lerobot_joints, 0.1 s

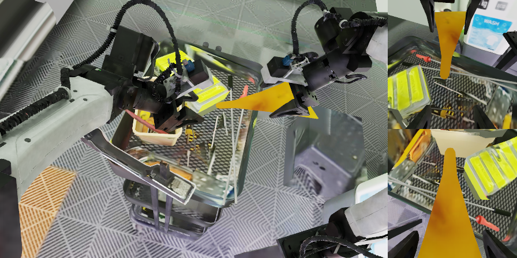R joints -8 98 77 -67 -37 -92, 324 -253 145, 10 60 -79, 99 -11 4, 78. L joints -35 114 84 -21 48 41, 327 -73 154, -8 -85 -51, -100 8 2, 52. Camera 49 76 639, 42 -24 -88, -27 -95 13
{"right_j1.pos": -8.2, "right_j2.pos": 98.4, "right_j3.pos": 76.9, "right_j4.pos": -67.4, "right_j5.pos": -37.4, "right_j6.pos": -92.0, "right_grip.pos": 83, "left_j1.pos": -35.1, "left_j2.pos": 114.1, "left_j3.pos": 84.3, "left_j4.pos": -20.8, "left_j5.pos": 47.9, "left_j6.pos": 40.8, "left_grip.pos": 55}

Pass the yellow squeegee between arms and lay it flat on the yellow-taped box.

{"right_j1.pos": -7.5, "right_j2.pos": 98.2, "right_j3.pos": 78.8, "right_j4.pos": -72.8, "right_j5.pos": -41.3, "right_j6.pos": -92.6, "right_grip.pos": 79, "left_j1.pos": -35.1, "left_j2.pos": 114.1, "left_j3.pos": 84.3, "left_j4.pos": -20.8, "left_j5.pos": 47.9, "left_j6.pos": 40.8, "left_grip.pos": 55}
